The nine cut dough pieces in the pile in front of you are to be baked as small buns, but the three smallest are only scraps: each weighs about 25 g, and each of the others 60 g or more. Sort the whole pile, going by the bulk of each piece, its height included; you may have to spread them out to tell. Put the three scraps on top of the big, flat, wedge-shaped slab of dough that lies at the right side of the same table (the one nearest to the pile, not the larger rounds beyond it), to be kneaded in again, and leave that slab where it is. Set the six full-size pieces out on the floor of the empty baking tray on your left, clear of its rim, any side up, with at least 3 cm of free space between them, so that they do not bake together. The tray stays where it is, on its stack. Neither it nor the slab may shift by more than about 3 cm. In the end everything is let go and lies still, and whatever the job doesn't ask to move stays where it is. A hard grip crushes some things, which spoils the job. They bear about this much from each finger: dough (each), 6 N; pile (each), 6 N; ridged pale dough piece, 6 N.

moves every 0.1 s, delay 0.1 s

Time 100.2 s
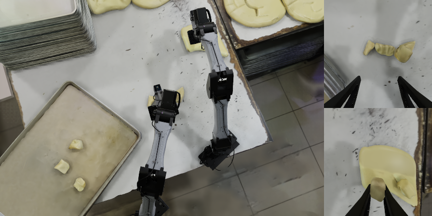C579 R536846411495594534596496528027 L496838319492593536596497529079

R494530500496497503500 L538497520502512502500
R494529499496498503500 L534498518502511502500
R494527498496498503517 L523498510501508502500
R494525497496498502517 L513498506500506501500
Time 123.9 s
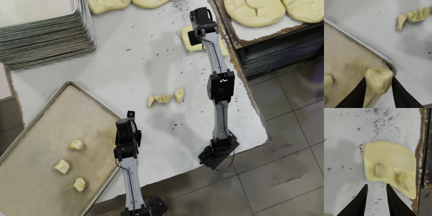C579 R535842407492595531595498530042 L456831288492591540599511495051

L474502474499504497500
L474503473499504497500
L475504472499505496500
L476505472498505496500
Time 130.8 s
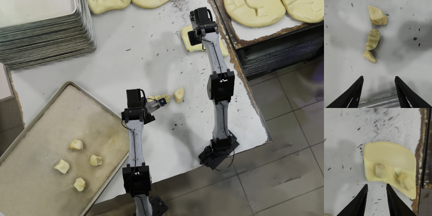C579 R535842407492595531595498530042 L480841320525593528542515411067

L521505518500513503500
L514502510500510503500
L512501509500508502500
L511502507500508502500
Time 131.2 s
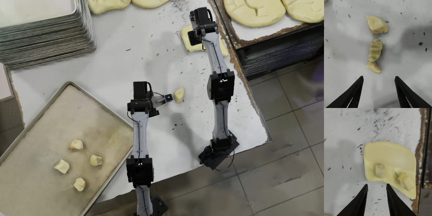C579 R535842407492595531595498530042 L485843326527593525532516407067

L513502510500508502500
L513503508500507502500
L512503506500506501500
L511502505500506501500
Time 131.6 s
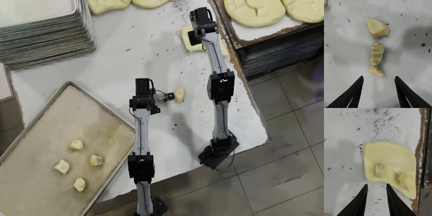C579 R535842407492595531595498530042 L488844329527593524527517405067

L509501505500505501500
L510501506500505501500
L511501505500505501500
L510501504500505501500
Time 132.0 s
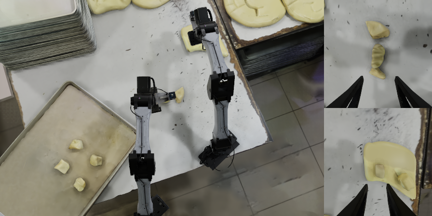C579 R535842407492595531595498530042 L489844331527593523524517404067

L508501502500504501500
L506501500500503501500
L505500500
L505500501
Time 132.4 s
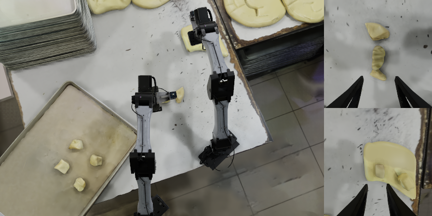C579 R535842407492595531595498530042 L490844331528594522522516404067

L505500501
L505500501
L503500501
hold
hold
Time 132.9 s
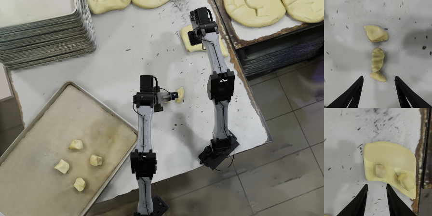C579 R535842407492595531595498530042 L491844331528594522520517404067

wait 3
L501507503
L503514505
L506522508
L508526509
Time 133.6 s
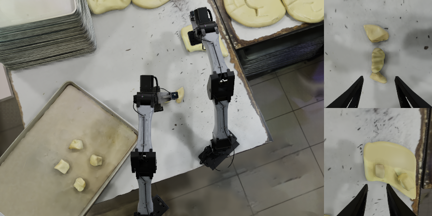C579 R535842407492595531595498530042 L492846332528594522520516403067

L508525508
L507523506
L505519505
L503514503
